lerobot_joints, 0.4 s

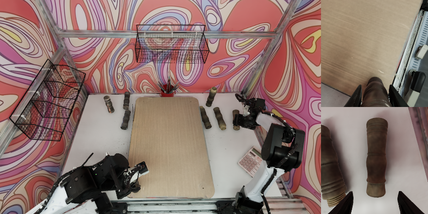R joints -18 110 75 -29 -6 -2, 430 -425 65, 44 -3 -90, -24 -97 -9, 67. L joints -55 35 46 -66 7 11, 81 152 186, 22 -53 -82, -92 -38 0, 38. Camera -112 61 894, 63 -2 -78, -2 -100 1
{"right_j1.pos": -18.3, "right_j2.pos": 110.0, "right_j3.pos": 74.6, "right_j4.pos": -29.3, "right_j5.pos": -6.3, "right_j6.pos": -1.9, "right_grip.pos": 74, "left_j1.pos": -54.9, "left_j2.pos": 35.4, "left_j3.pos": 45.8, "left_j4.pos": -65.9, "left_j5.pos": 6.7, "left_j6.pos": 11.0, "left_grip.pos": 42}

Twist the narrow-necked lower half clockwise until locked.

{"right_j1.pos": -18.1, "right_j2.pos": 113.4, "right_j3.pos": 74.4, "right_j4.pos": -25.5, "right_j5.pos": -6.1, "right_j6.pos": -1.3, "right_grip.pos": 73, "left_j1.pos": -55.0, "left_j2.pos": 34.2, "left_j3.pos": 45.2, "left_j4.pos": -65.4, "left_j5.pos": 6.7, "left_j6.pos": 11.0, "left_grip.pos": 73}
